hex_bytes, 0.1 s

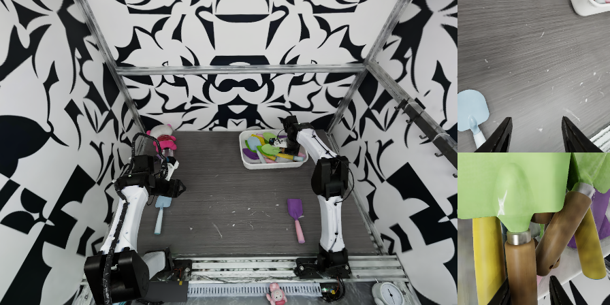R 332 803 651, 25 91 32, 27 -38 88, 39. L -207 718 385, 40 83 40, 91 -29 -31, 55. Camera 895, 0 78 62, 100 0 0

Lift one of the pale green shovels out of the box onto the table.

8068067B77D780F8079DB8008008008008008006B6
